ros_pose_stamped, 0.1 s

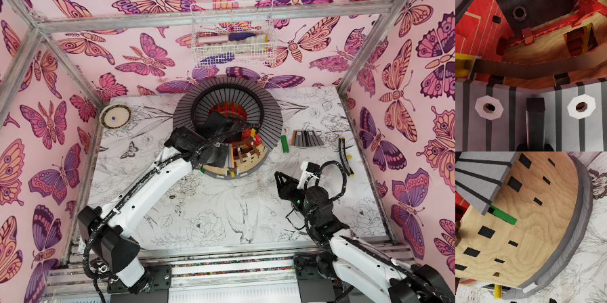R 287 -180 122, 86 38 -35, 3 -71 -70, 19. L 340 38 206, 36 -13 -93, -32 -95 1, 9. Camera 25 7 869, 44 -2 -90, -6 -100 -1
right_pose: {position: {x: 0.2872, y: -0.1804, z: 0.1215}, orientation: {x: -0.801, y: 0.176, z: -0.462, w: 0.337}}
right_gripper: {position: 0.0194}
left_pose: {position: {x: 0.3399, y: 0.0385, z: 0.2058}, orientation: {x: 0.968, y: -0.160, z: 0.190, w: 0.035}}
left_gripper: {position: 0.0085}

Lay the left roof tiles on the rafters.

right_pose: {position: {x: 0.2872, y: -0.1803, z: 0.1217}, orientation: {x: -0.801, y: 0.176, z: -0.462, w: 0.337}}
right_gripper: {position: 0.0202}
left_pose: {position: {x: 0.3402, y: 0.0415, z: 0.2009}, orientation: {x: 0.970, y: -0.156, z: 0.182, w: 0.034}}
left_gripper: {position: 0.0000}
